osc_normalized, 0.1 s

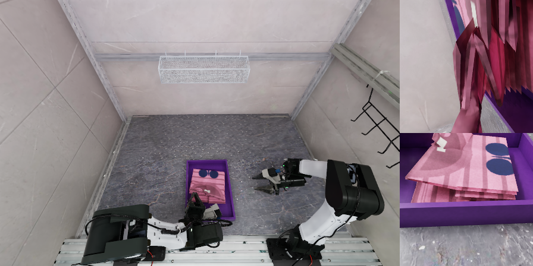R 243 -192 79, 5 94 -33, 100 -5 1, 47. L 192 90 83, 97 1 -26, -25 27 -93, 11. Camera -51 68 801, 64 0 -77, -1 -100 0

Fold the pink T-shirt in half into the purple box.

[0.000, 0.000, 0.000, 0.000, 0.000, 0.000, -0.03, -0.014, 0.006, -0.024, 0.004, -0.004, -0.002, 1.00]
